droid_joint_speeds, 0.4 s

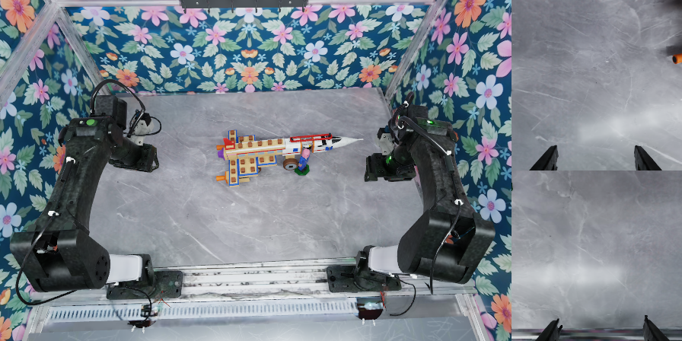R joints -15 76 69 -74 -5 -12, 240 -353 177, 14 3 -99, -3 -100 -3, 64. L joints 2 76 74 -68 8 13, 285 294 207, 31 -11 -94, -23 -97 4, 55. Camera -148 10 877, 51 -2 -86, -3 -100 1

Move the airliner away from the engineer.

[0.00, -0.03, -0.07, 0.00, 0.04, 0.14, 0.34, 0.24, -0.10, -0.15, -0.03, -0.08, -0.15, 0.42]
